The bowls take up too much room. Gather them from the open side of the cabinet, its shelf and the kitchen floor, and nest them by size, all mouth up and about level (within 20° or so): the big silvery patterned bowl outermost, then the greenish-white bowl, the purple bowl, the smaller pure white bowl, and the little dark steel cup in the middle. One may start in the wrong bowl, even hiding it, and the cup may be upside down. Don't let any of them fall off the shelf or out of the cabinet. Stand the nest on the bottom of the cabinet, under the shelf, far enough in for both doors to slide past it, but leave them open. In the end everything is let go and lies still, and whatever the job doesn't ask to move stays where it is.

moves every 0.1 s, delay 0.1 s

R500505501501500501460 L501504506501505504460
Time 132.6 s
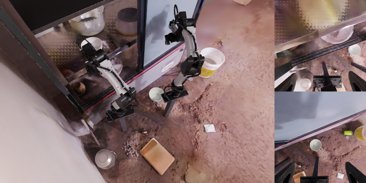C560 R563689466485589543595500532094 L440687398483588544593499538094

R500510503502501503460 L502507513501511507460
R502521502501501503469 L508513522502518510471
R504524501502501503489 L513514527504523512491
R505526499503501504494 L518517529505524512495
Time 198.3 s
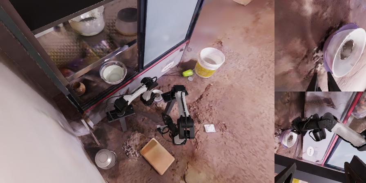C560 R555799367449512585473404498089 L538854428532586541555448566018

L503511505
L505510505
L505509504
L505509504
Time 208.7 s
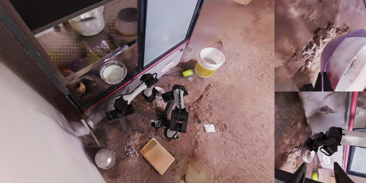C560 R540792370447531579497406535051 L541843433531586539555450567003

R473482497482500514500 L508426516508495492498
R479488495486499512500 L511440520508495492498
R478488495486498512500 L506444516507495493498
R477488496485498512500 L500445512506495495498
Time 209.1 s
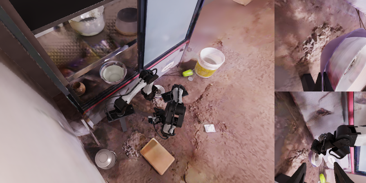C560 R534786371446535577507411545051 L539830431531586539554450567003

R475483500484499513500 L493440506505495497498
R478486496486499512500 L499448513506495496498
R478488494486499512500 L501446516508494495498
R478488496486499512500 L498445513508494495498
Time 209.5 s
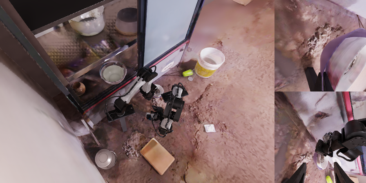C560 R530782374445539574515417554051 L535820427529588537555453569003

R476484500485500513500 L490441506506493497498
R479486498488500511500 L495450510506493496498
R482487498490500509500 L496450511507493496498
R485487501492500508500 L493450508506494496498
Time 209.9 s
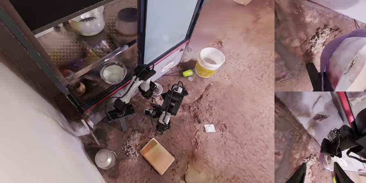C560 R526778377445542573524424561051 L531809424527589537555455570003

R486483507492501508500 L486446501505494498498
R487485504494500507500 L492454506506494497498
R489490499495499506500 L492455506506493497498
R489495493496498505500 L489455502505493497498
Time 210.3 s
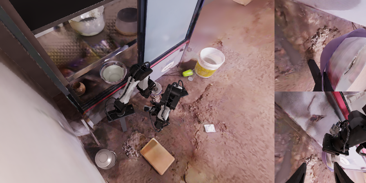C560 R525775381447543573529428563051 L527798420525590536554456571003

R490495494497497505500 L483451496504493498498
R490495494497497505500 L488457502505494498498
R490495494497497505500 L489458502505494498498
R490495493497497505500 L486459499505493498498
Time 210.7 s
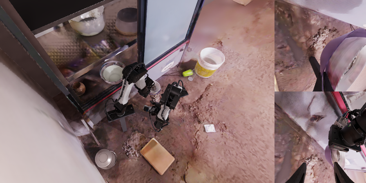C560 R525775381447543573529428563051 L523787416524590536553457573003

R490495493497498505500 L480455493504493499498
R492496494497498504500 L479452493505492499498
R495497496498498503500 L479453492505492499498
R497499497 L477455490504492500498
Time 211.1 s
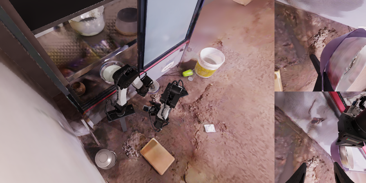C560 R523773380444543571530431566051 L518775412523590537551457574003

L480468492503494501498
L483466495503494500498
L485463498505493499498
L486453500507492497498
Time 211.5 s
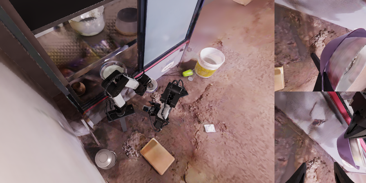C560 R522773379443543570531432567051 L512765408521590537550457575003

L492459507508493496498
L491458506508493496498
L488455504507493496498
L485447502508493495498
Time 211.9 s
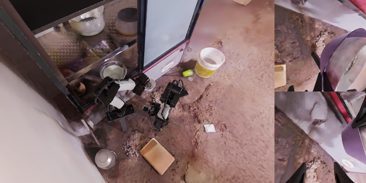C560 R522773379443543570531432567051 L508757404520590538549457576003

L490453506509493494498
L490453505509494494498
L487454503508495494498
L484446502509496493498
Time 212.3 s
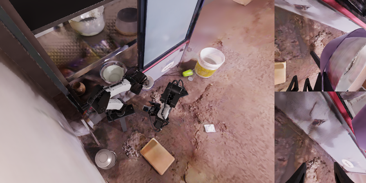C560 R522773379443543570531432567051 L504747402521589540546455577003

L491452505509497492498
L491452507510497493498
L488454508509496493498
L483447511511494492498
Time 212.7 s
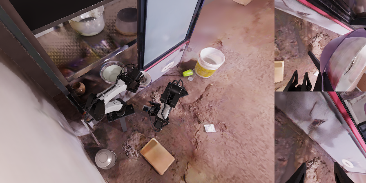C560 R522773379443543570531432567051 L498737401521587544540451577003

L488450512512495492498
L487452515513493493498
L483455518513491494498
L478454521513489494498
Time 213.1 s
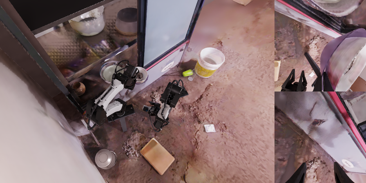C560 R522773379443543570531432567051 L492727403519585549532448579003

L474456525514487495498
L475462525513488496498
L478468524512489497498
L486473520511494497498
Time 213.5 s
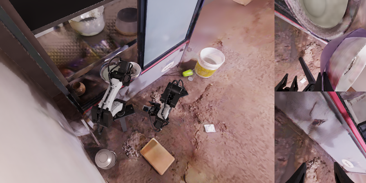C560 R522773379443543570531432567051 L481721407510584554518445582003

L490476518511495497498
L491480518509496498498
L491481518509495498498
L492481517509496499498
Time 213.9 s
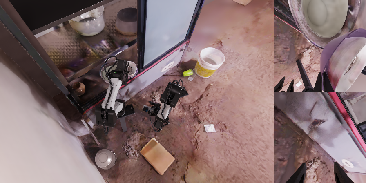C560 R522773379443543570531432567051 L476721409506584554511446583003

L494480517510496498498
L494480517510497498498
L494480517510496499498
L493481517510496499498
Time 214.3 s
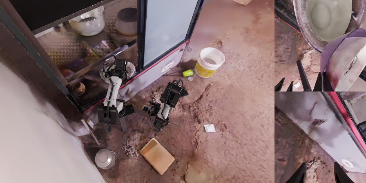C560 R522773379443543570531432567051 L473722409504586551507449585003

L494480517510497499498
L495480516511497499498
L497479516511498500498
L499480515511499500498
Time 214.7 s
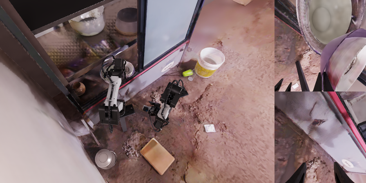C560 R522773379443543570531432567051 L472722410502586551505449586003

L499480515511499500498
L499480515511499500498
L499480515511499500498
L499481515510499500498
L499483514509499500498
L499486512508499500498
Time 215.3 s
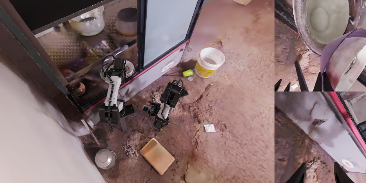C560 R522773379443543570531432567051 L472721411503585553505447584003

L499492508505499500498
L498496504
L499498501
hold
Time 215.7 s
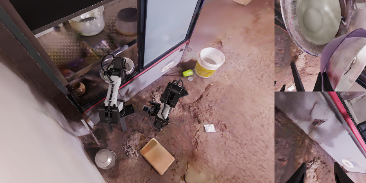C560 R522773379443543570531432567051 L472718414502582558504442582003

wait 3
L491503499497495501498
L482506498493491502498
L472505506495486501498
L468504513497483501498
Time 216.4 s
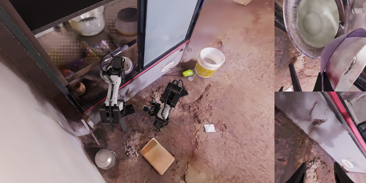C560 R522773379443543570531432567051 L469717415498581558500442581003

L466513514499483500498
L465519516502484500498
L471519513503487500498
L483534506501492500498
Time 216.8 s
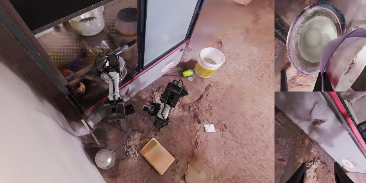C560 R522773379443543570531432567051 L457719419487581557486442580003

L495547501499497499498
L499556497499498499498
L499542497
L499530499
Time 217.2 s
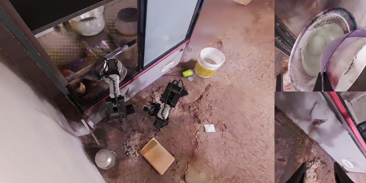C560 R522773379443543570531432567051 L454732419484582555483443580003

L499523502502499499498
L499521500
L500521496
L501517496
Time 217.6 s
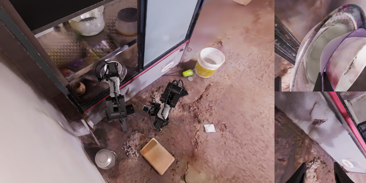C560 R522773379443543570531432567051 L453737420483580557482441578003

L503515496
L503514495497500498498
L503515494497500498498
L503515493496500498498
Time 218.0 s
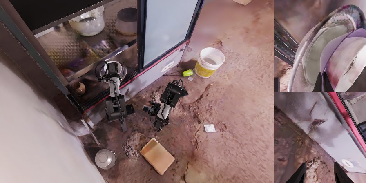C560 R522773379443543570531432567051 L453737421483579558482439577003

L503515493496500498498
L503513493496500498498
L503509496
L502506498499500499514
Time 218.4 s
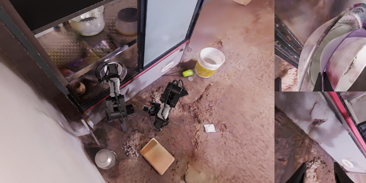C560 R522773379443543570531432567051 L453739419483581556482441579003

L502503499499500499511
R492497501497500503500 L504495494498501499508
R484495502493500507500 L506489485496501499500
R473489505487501513500 L509486477494501498500
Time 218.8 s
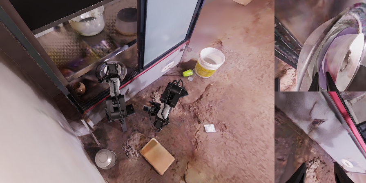C560 R522773380444543571530431566051 L453739420483580557481440578013

R460482503482501520500 L510484470492501498500
R453473503479502526500 L510481468491504501500
R450469505479503528500 L510478468491508503500
R452469506479503527500 L507474468491513507500
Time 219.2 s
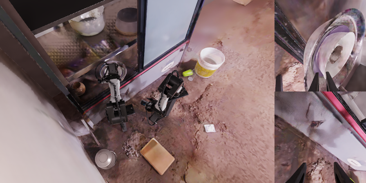C560 R516771387445548568541444572051 L455733415484580557481441578013

R453470504478503526500 L504473468490517511500
R451466505479503528500 L498469473490520515500
R449463507478503529500 L494467478490522518500
R450463511480503528500 L490467481490522520540
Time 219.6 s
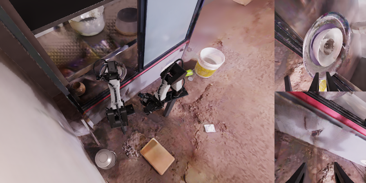C560 R507765393441549564554465576051 L454721411482579559497440580013

R451463514482504526500 L490468482491522522540
R449467510485502523500 L493470483493521521531
R447470508487501520500 L494471484494519520511
R446474506489500517500 L496482486493514514506
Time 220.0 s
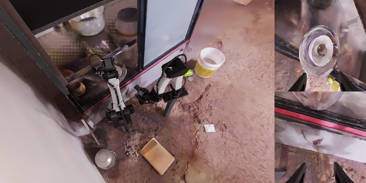C560 R498761402440549563564482575051 L450708410476574563522442578060

R444475506491500515500 L496492489492508508500
R447478507494500513500 L499500489492505504500
R453480506496499512500 L502503489493504502500
R458479505497499512500 L503503490493504501500
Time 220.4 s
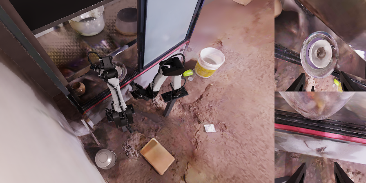C560 R488759406440551562567489574051 L448704409472572564532445577062

R463479503497499512500 L503503491494503500500
R466477503497500513500 L503503491494503500500
R470477504497501513500 L503503491494503500500
R472477504498501513500 L504503493495502500500
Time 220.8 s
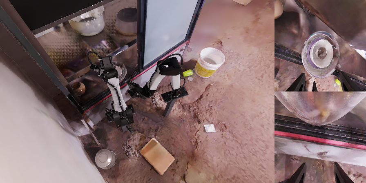C560 R483758409441551562567489573051 L447704409472573563534446577062

R473477504498501513500 L504503494496502499500
R474478504498501513500 L503503496497501499500
R474477505498502513500 L502502498
R475478503498501513500
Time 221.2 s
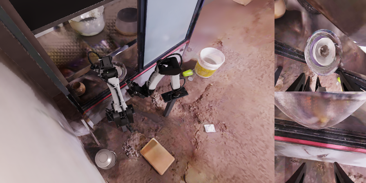C560 R481757411441551563568489572051 L448704407473575560535449579062

R476479502498501513500
R478480501498501512500
R479480500498500513500
R479480500498500513500
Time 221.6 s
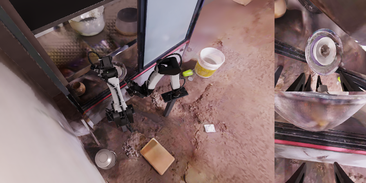C560 R480757412442550564569490572051 L448705406473576560535450579062

R480480499498500512500
R480480499498500512500
R481481499498500512500
R484484499498500510500
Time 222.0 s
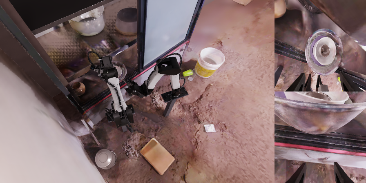C560 R478755412440549563570492571051 L448705406473576560535450579062

R489489499499500508500
R493493499499500506500
R496496499499500503500
hold
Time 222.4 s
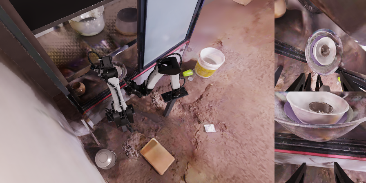C560 R475752411437545563570498571051 L448705406473576560535450579062

hold
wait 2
R496500504
R491500507500499499500
R486500512
